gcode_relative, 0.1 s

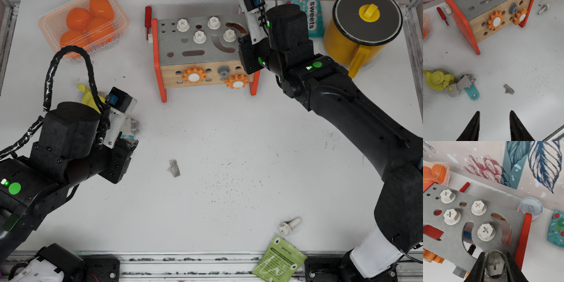R 482 -73 198, 72 37 -59, 46 -89 0, 22. L 239 165 228, 54 -33 -78, -51 -86 1, 32. Camera 12 10 876, 33 -1 -94, 0 -100 1

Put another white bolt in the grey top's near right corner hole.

T1 G91 G1 X1.1 Y0.9 Z-1.4 A0.4 B0.1 C0.0 S0.0
T2 G91 G1 X0.0 Y0.0 Z0.0 A0.0 B0.0 C0.0 S32.1
